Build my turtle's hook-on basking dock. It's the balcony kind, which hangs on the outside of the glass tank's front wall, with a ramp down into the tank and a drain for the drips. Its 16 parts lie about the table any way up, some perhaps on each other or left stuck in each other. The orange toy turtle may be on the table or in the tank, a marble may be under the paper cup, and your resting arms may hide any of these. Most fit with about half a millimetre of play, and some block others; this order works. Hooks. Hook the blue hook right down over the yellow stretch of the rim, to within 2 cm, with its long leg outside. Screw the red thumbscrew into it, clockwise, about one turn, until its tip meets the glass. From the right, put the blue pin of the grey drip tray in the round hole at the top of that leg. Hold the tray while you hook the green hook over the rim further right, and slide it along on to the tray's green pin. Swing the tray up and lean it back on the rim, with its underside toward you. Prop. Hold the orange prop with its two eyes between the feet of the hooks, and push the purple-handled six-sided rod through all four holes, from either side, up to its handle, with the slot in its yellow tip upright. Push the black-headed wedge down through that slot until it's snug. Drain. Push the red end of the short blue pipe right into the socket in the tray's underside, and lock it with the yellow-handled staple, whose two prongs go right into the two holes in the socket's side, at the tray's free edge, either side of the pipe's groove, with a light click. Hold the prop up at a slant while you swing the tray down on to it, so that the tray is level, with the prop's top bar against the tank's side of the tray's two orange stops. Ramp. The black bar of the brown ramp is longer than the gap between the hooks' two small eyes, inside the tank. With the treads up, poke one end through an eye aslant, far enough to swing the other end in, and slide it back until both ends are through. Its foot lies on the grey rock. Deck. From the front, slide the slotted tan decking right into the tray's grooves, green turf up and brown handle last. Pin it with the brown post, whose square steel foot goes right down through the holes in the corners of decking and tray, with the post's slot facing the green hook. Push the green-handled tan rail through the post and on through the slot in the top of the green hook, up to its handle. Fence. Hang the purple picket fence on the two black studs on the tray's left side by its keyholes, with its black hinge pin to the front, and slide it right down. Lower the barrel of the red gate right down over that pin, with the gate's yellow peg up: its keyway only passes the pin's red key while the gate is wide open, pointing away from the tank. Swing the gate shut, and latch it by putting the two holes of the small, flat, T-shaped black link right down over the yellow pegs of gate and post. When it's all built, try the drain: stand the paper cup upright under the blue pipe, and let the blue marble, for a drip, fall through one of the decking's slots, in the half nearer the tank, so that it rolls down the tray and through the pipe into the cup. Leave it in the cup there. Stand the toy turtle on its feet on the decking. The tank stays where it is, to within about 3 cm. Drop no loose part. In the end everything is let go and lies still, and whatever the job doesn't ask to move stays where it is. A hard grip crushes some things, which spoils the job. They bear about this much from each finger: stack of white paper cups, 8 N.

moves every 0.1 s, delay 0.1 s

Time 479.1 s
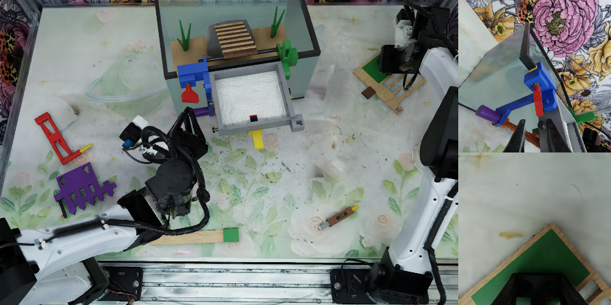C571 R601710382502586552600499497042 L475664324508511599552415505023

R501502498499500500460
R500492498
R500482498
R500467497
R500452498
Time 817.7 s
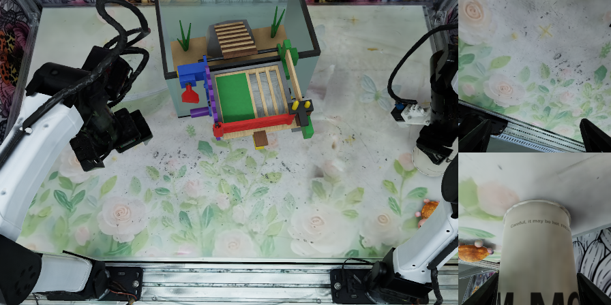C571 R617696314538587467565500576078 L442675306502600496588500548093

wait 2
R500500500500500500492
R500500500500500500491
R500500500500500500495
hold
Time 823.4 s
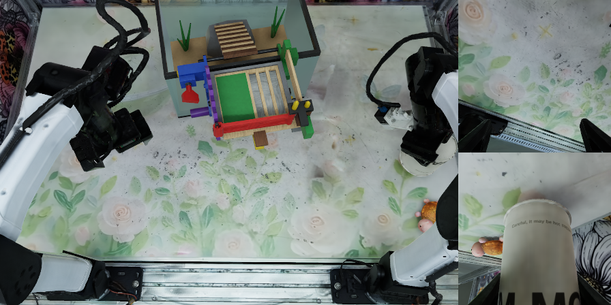C571 R602688309546587480561486578070 L442675306502600496588500548093

R466501489519505495500
R466501486520505497500
R468502485519506498500
R468502483519506501500
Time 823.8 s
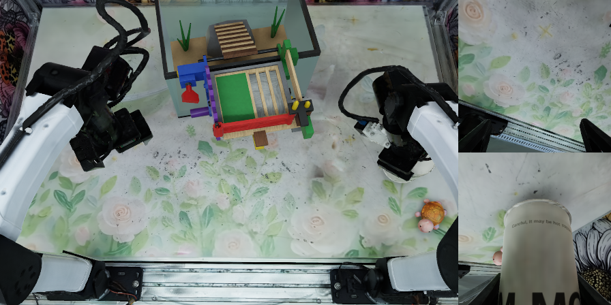C571 R591687302549587494560471575070 L442675306502600496588500548093

R468503482519505503500
R469504480518505504500
R467504480518503507500
R465505480517502509500
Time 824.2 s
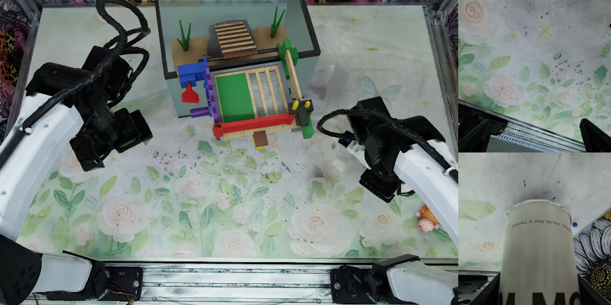C571 R581687294548587510559460570070 L442675306503600496588500548093

R467505481515502510500
R462506484515500513500
R458507487515499516500
R466507491512500514500
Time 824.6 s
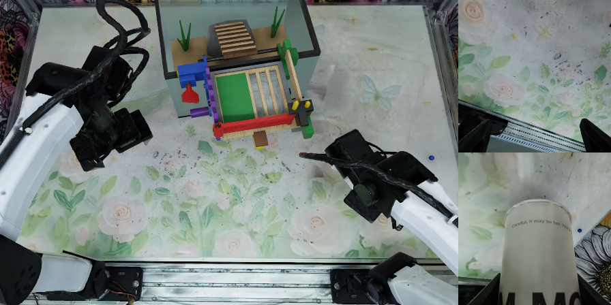C571 R570687288539588527558454567070 L442675306503600496588500548093

R463507498512500515500
R458507504512499516500
R460507505511499515500
R457506509511499516500
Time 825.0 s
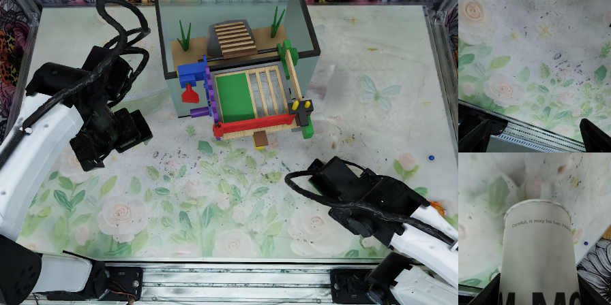C571 R560688286528588538559453566070 L442675306503600496588500548093

R453505511512500517500
R451505512511499517500
R448505513511499517500
R448505515511500517500
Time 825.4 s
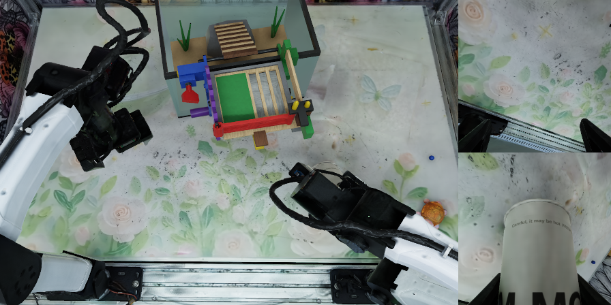C571 R548689288515587547562455564070 L442675306503600496588500548093

R447505515511500517500
R446504516512500518500
R445503516512501519500
R446502516512501519500
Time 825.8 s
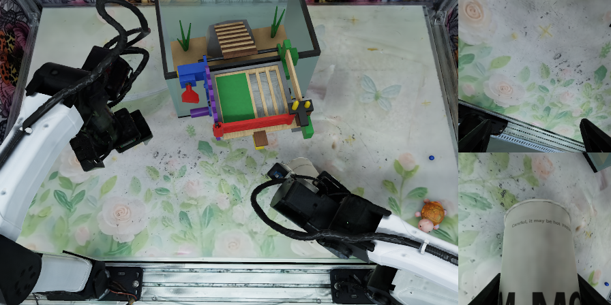C571 R535692291502584555564457563070 L442675306502600496588500548093

R444502516511502519500
R443501515511502519500
R444500514510502519500
R443498514511502521500
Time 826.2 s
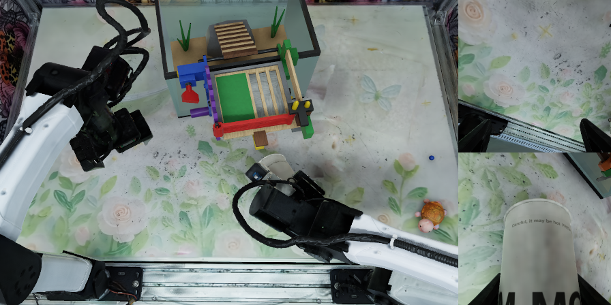C571 R522695293492579560568459562070 L442675306503600497588500548093

R441496514511502522500
R441495513510502522500
R440495512510503522500
R437494512509503524500
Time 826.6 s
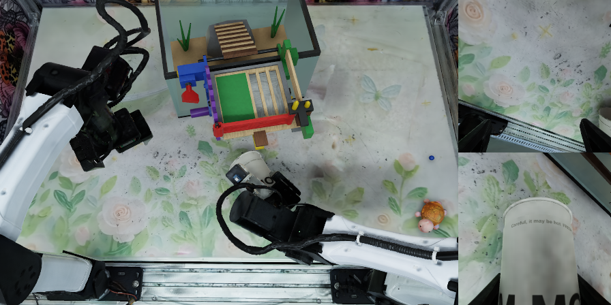C571 R509697296483573566572463559070 L442675306503600497588500548093

R437492511509503524500
R437491511509503525500
R436490510509504526500
R441491508507503524500
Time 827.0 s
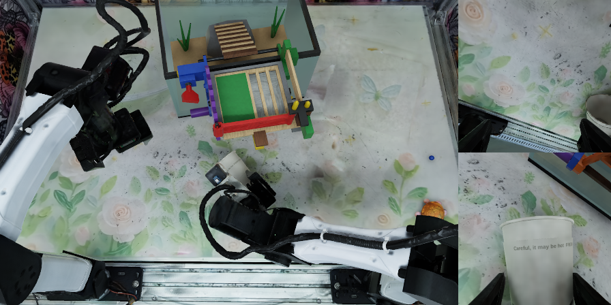C571 R495699298474565571577469556070 L442675306503600497588500548093

R441493506506503525500
R441495505506503525500
R451495503505503522500
R452497501504502522500
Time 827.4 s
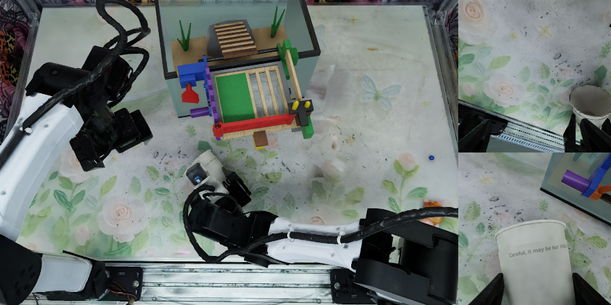C571 R481699301467555576582477552070 L442675306503600497588500548093

R455498500503502521500
R455499500503502520500
R465499499501501516500
R470500498501500515500
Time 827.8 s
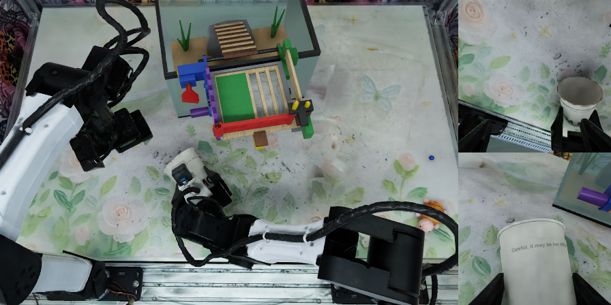C571 R472699301462548579585485550070 L442675306503600497588500548093

R473501498501500513500
R472501498501500513500
R474502497500500512500
R476502497500500511500
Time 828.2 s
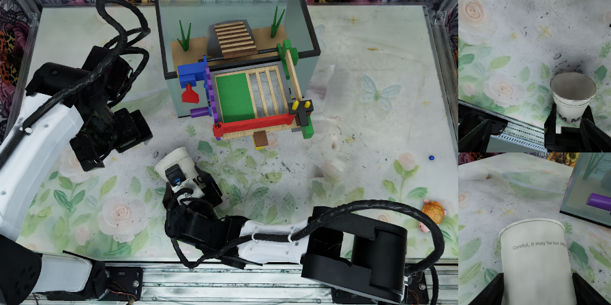C571 R467699302460544580587490549070 L442675306503600497588500548093

R478503497500500511500
R478503497500500510500
R479503497500500510500
R481503497500500509500
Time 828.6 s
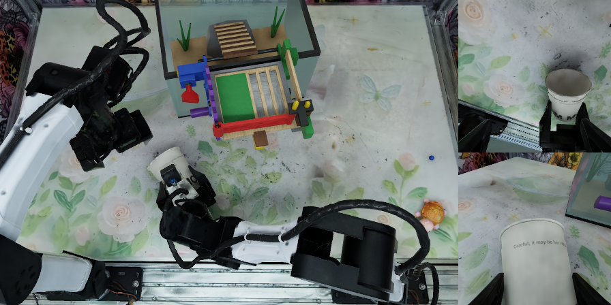C571 R464699302458542581587493548070 L442675306503600496588500548093

R485504496500499508500
R487503496500499507500
R489503496500499507500
R489503496499499506500
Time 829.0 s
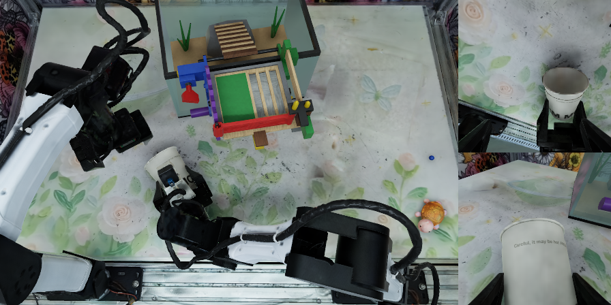C571 R462699302458540581587494548070 L442675306503600496588500548093

R489504496499499506500
R490503497499499505500
R493503497499499504500
R496503497
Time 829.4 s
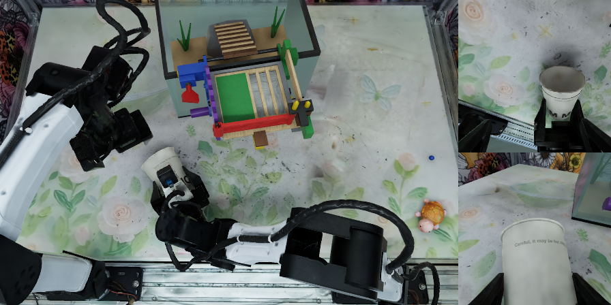C571 R460700302456538582588499548070 L442675306503600496588499548093

R498503498
R499503498
R500503499
R500502499
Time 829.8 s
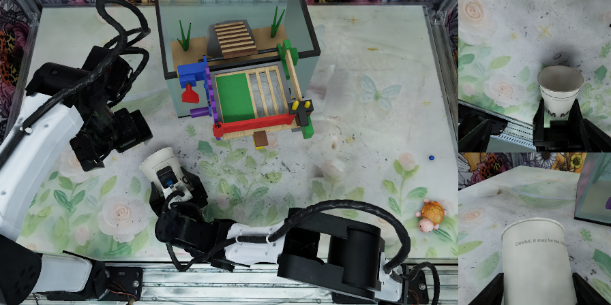C571 R460700302455538581588500548070 L442675306503600496588499548093

R500502499
R500502499
R501502499
R501502500
R501502499
R501502499
hold
R501502500
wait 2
R501501500500500499523
R501501500500500499523
R501498501501501500513
R501493504
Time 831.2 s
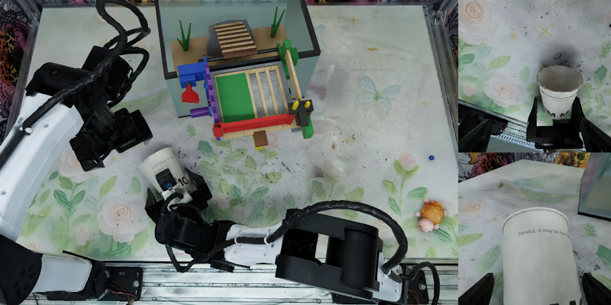C571 R460702300455540580587498550092 L442675306503600496588499548093

R500492504501502502500
R500492504501501502500
R500492504
R500492504
R505487495
R509482488
R516472481
R519464476
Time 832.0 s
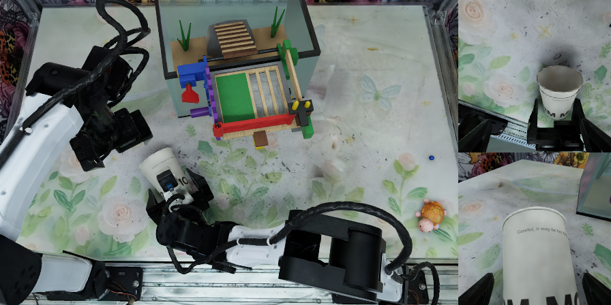C571 R461699298455540580587498550092 L442675306503600496588499548093

R516470481
R524479486498503499496 L512508495501499500500
R534489488496505495500 L524516490501498499500
R536495488495504494500 L526519489501497499500
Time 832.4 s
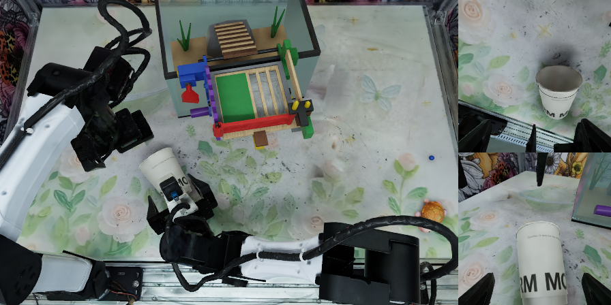C571 R466690292454539580587501550089 L445677305502600496588500547093

R540498489493505493490 L526518490502494499500
R545504491491506492490 L526515493503493499500
R553511491489507490495 L527517492503492498500
R542511493491505491500 L520512495503493498500
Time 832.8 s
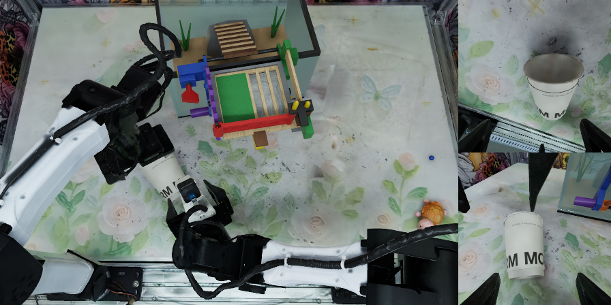C571 R477687289459547578589501546079 L453683301502600495587501548093

R543512492490506491490 L520513495502493498500
R545514491489506491490 L523514494502493498500
R553515489488507490495 L527519490501493499500
R542512491490505491500 L521516492501494499500
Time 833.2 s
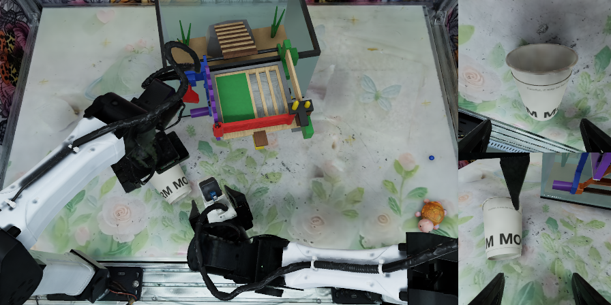C571 R488688287467555576591499541070 L460687298503600497586499551093

R543512491490506491491 L511511497500494499500
R546514490489507490491 L503506500500495499500
R554515489488509489495 L500505500500496500500
R544512491490507491500 L499505499
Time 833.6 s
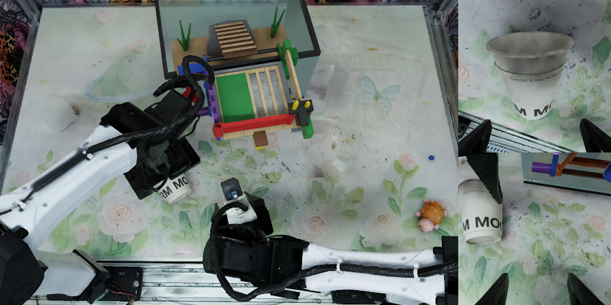C571 R499689284474563573594498535061 L464688297504600498584498554093

R546513491490508490495 L499505498
R550514490490509488495 L499504498
R558514489489511487500 L499502499
R548512492491509489500
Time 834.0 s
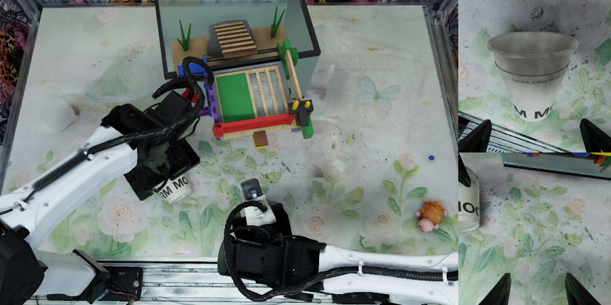C571 R509690282483570569596495529057 L463689297503600498583498556093

R550512492491510489500
R553513491491511488500
R560512489490512487500
R549510491492510489500
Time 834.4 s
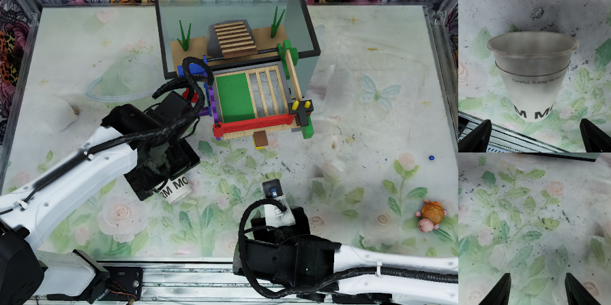C571 R521691280494576565597491520057 L463689297503600498583498556093

R551510493491511488500
R554510495491513487500
R557510495490513486500
R560509498489514486500
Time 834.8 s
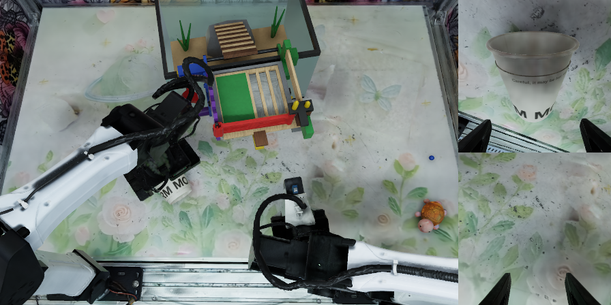C571 R532693279506580560598485510057 L463689297503600498583498556093

R561509500487514486500
R555508501488512487500
R552508503486509488500
R550508505484508488500
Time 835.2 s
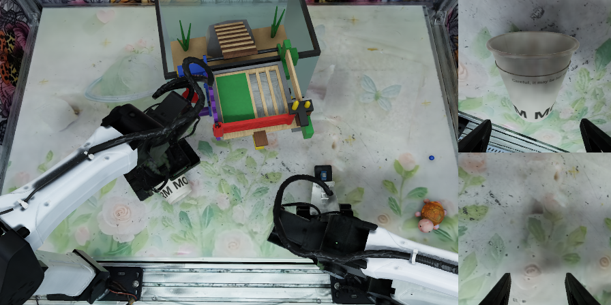C571 R546694282520584550598480494057 L463689297503600498583498556093

R547508506483507489500
R545508506482505492500
R542507506481504494500
R540506507482504496500
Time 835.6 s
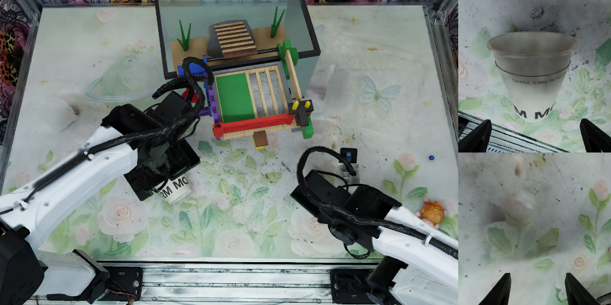C571 R562695287532588534595473482057 L463689297503600498583498556093

R535505510483502500500
R533503513484502503500
R533503516485502505500
R532503517486502506500
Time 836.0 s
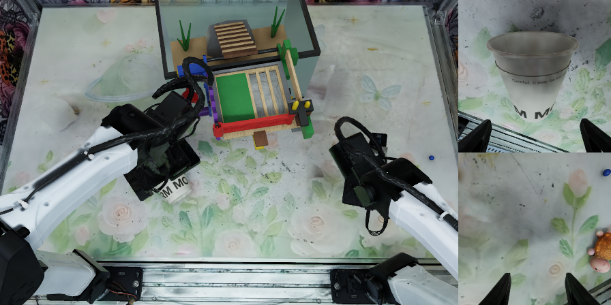C571 R576696292534592518592471473057 L463689297503600498583498556093

R531504517487501508500
R530503517488502509500
R519502511491499508500
R518502512492499509500
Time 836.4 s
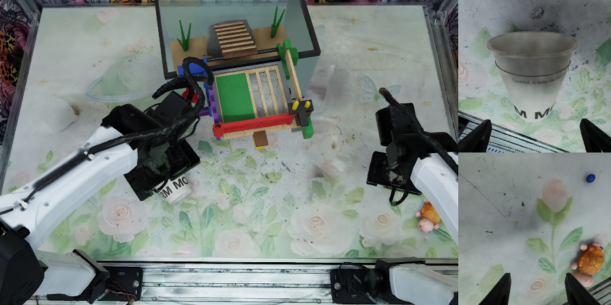C571 R588697298529596506591475467057 L463689297503600498583498556093

R522503512493501511500
R530503516493504512500
R521503511494503510500
R518503511496501511500
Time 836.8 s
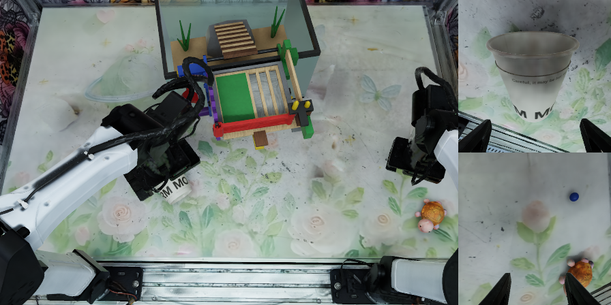C571 R599698304521598500590480461057 L463689297503600498583498556093

R520503512497502512500
R526503514497505513500
R519503509497504512500
R511503506497501511500
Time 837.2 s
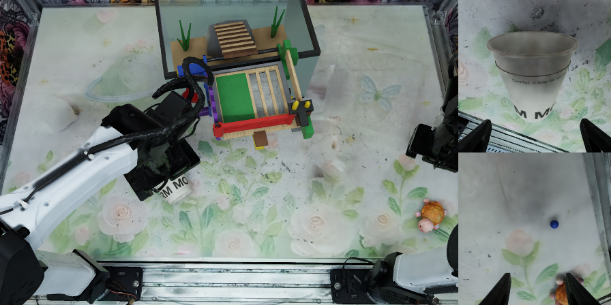C571 R609698310514599500588488454057 L463689297503600498583498556093

R507503502497501511500
R507503503498501510500
R507503502498502510500
R504503500498501509500
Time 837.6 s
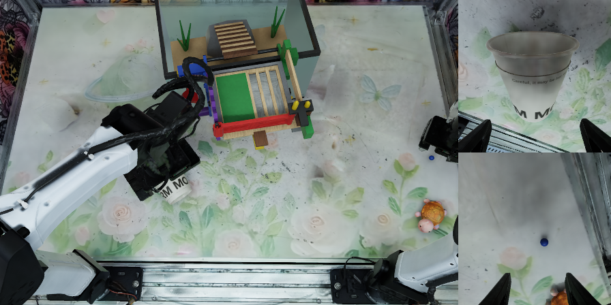C571 R614699313509600501587493452057 L463689297503600498583498556093

R501503499498500508500
R499503498497500508500
R499503498497500507500
R500502498497500507500
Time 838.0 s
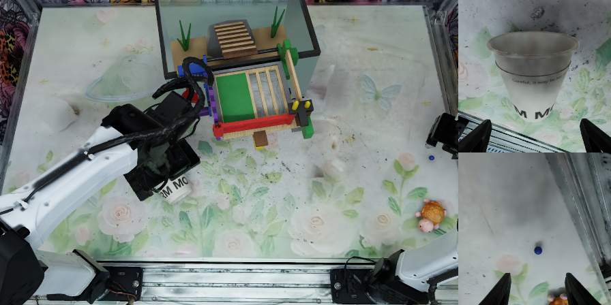C571 R617699315506600502586496450057 L463689297503600498583499556093

R500503497497500507500
R498502496497500507500
R495503495497500506500
R492503494497499506500
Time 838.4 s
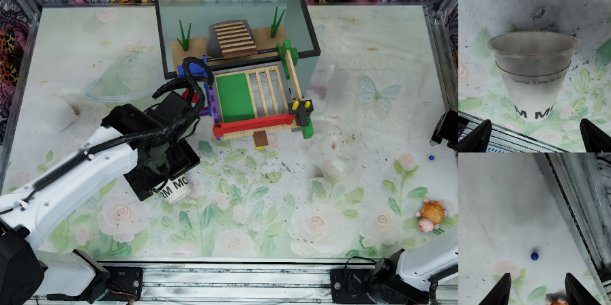C571 R619699316505600503586497449057 L463689297503600498583499556093

R492503493497499506500
R492503493497499506500
R492502493497499505500
R493502494497499504500
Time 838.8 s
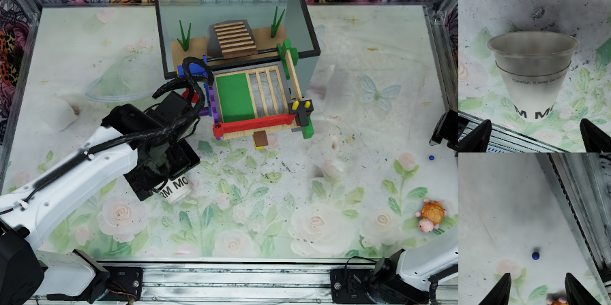C571 R618699315503600502586499449057 L463689297503600498583499556093

R495502496498499503500
R497501498
hold
hold
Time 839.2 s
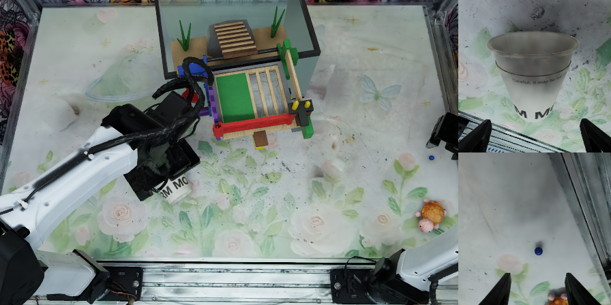C571 R617700314500600500586500450057 L463689297503600498583499556093

hold
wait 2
L500511500
L500521500
L500520501
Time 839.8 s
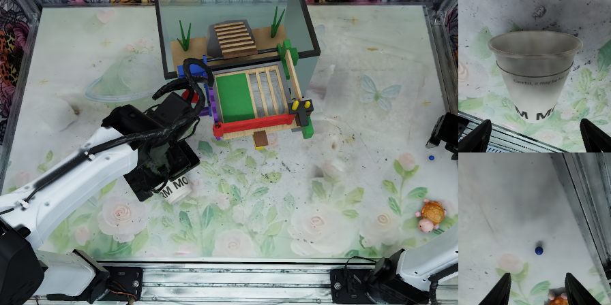C571 R617699314500600500586501450057 L462692295502600496583501556094

L503518505
L505514508503501497500
L504515507503501497500
L504513507503501498500
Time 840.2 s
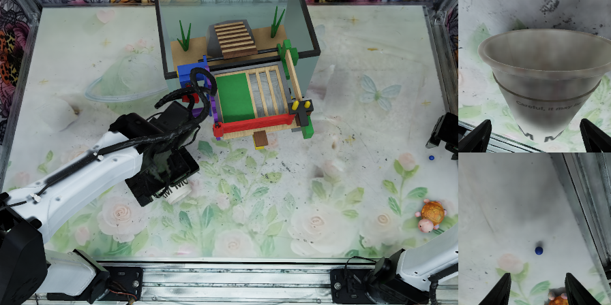C571 R617699314500600500586501450057 L462698295501600495583502556094

L505511507503501498500
L506509507503501497500
L505509506503501498500
L504509505502501498500
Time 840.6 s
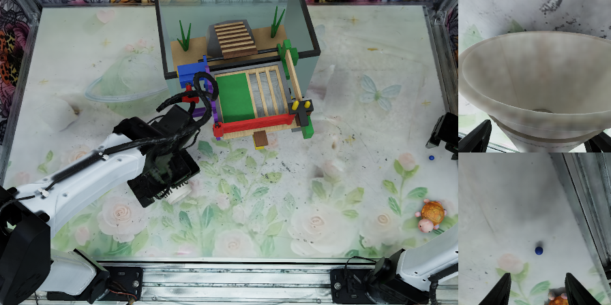C571 R617699314500600500586501450057 L462702295502600495583501556094

L504509505502501498500
L504507505
L504504505
L504501505502500498500
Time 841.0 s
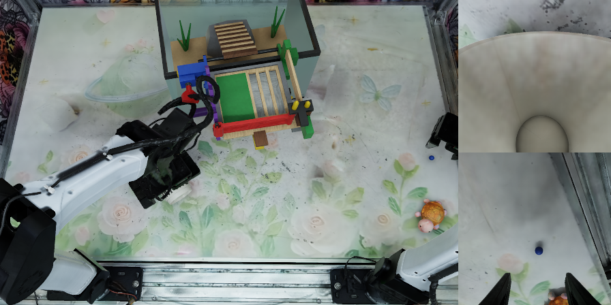C571 R617699314500600501586501450057 L462704295502600495583501555094

L504500505
L503500504
L503500503
L502500502
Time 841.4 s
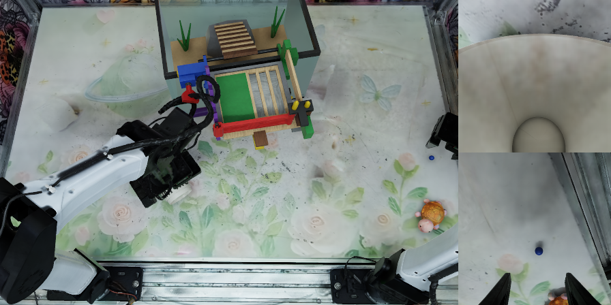C571 R617699314500600501586501450057 L462704296503600497583500556094

hold
hold
hold
hold
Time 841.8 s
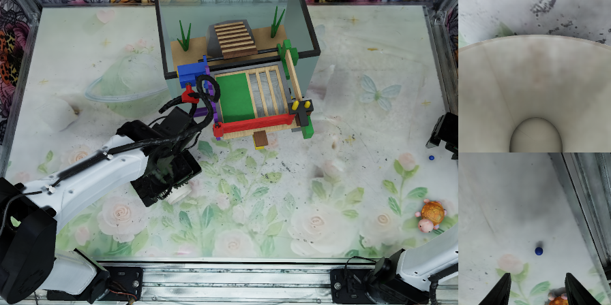C571 R617699314500600501586501450057 L463704297504600497583499556094

L500500500500500500475
L500500500500500500475
L500500500500500500486
hold
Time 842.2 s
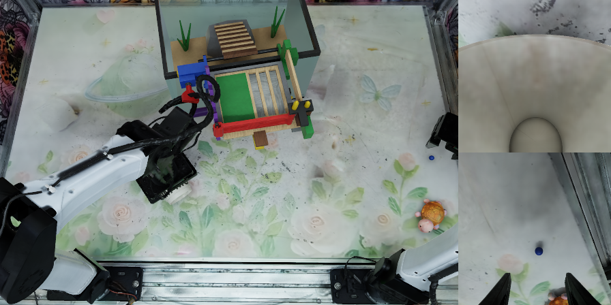C571 R617699314500600501586501450057 L463704297504600497583499556070

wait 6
L500500500500500500506
L500500500500500500506
hold
hold
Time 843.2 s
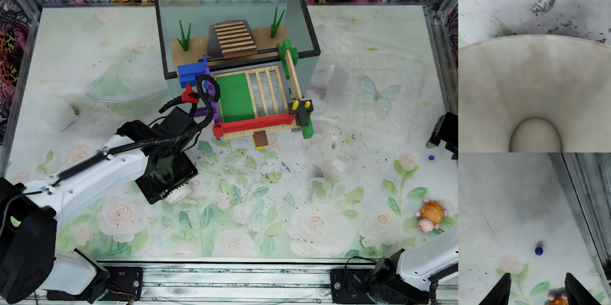C571 R617699314500600501586501450057 L463704297504600497583499555074

hold
hold
L500500500500500500493
L500500500500500500493
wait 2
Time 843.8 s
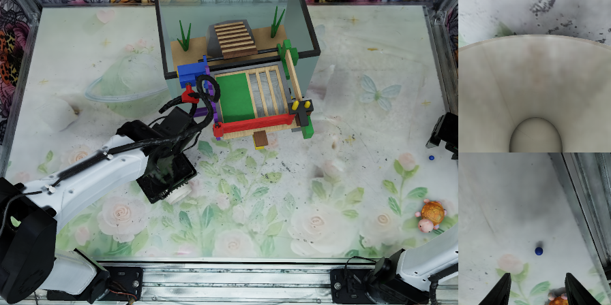C571 R617699314500600501586501450057 L463704297504600497583499555069

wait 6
L500495499
L500491499
L500488503504502500500
L499486506509503499500
L499486511515505499500
L499487515521507499500
